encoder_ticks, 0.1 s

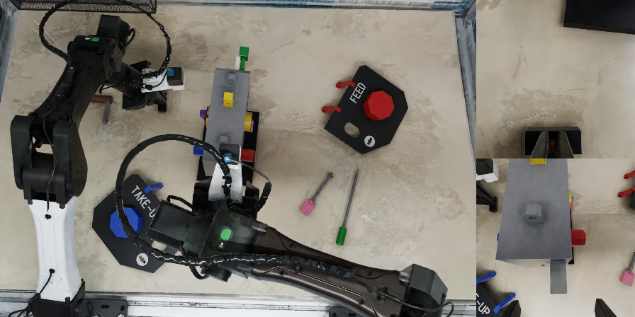R joints 70 101 93 -69 43 70, 228 5 222, 69 -6 -72, -8 -100 1, 61. L joints -6 140 115 -60 29 81, 479 174 32, 3 -50 -87, -100 -4 -1, 6. Camera 33 -11 1002, 30 0 -95, 3 -100 1
2848,3193,3108,1264,2532,2845,61,1980,3636,3359,1363,2383,2972,6

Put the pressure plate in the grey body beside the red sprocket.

2848,3193,3108,1264,2532,2845,62,1980,3620,3429,1278,2384,2978,0
